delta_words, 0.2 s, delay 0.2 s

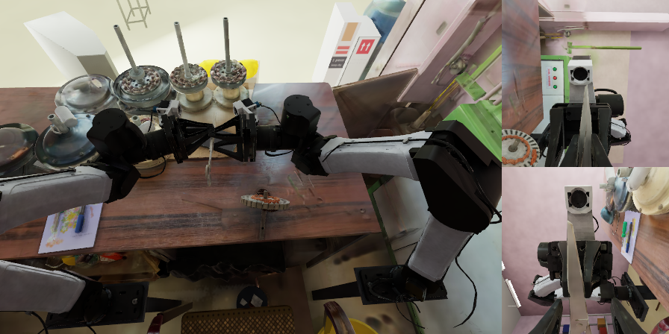R -63 437 324, -100 2 -6, 2 100 -2, 48. L -80 429 346, 93 1 36, 0 -100 1, 13. Camera 652, 3 86 51, 100 -4 0

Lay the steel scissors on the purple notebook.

R right 12 up 3 near 5 tipaway 1 ccw 2 open 1 L left 18 down 12 near 6 tipleft 5 close 13
